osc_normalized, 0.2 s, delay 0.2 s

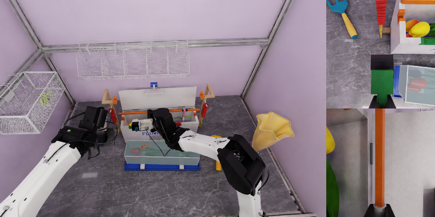R 468 54 191, 86 42 -30, 33 1 95, 14. L 327 230 210, 55 1 -84, 2 -100 0, 9. Camera -62 11 809, 67 -3 -74, -5 -100 -1

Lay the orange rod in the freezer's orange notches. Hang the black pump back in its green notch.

[0.001, 0.001, -0.017, 0.000, 0.000, 0.000, 1.00, 0.000, 0.000, 0.000, 0.000, 0.000, 0.000, 1.00]
